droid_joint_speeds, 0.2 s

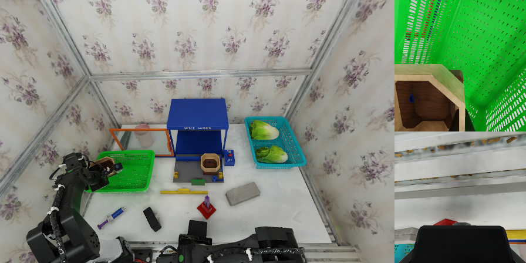R joints 94 110 76 -63 30 -78, 61 22 70, 51 -6 -86, 12 99 0, 76. L joints 32 84 59 -40 13 93, 306 452 128, 49 3 -87, -78 -43 -45, 4. Camera -60 -4 860, 66 2 -75, 0 -100 -3

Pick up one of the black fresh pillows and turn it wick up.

[0.00, 0.00, 0.00, 0.00, 0.00, 0.00, 0.31, 0.00, 0.01, -0.01, 0.00, -0.01, -0.02, 1.00]
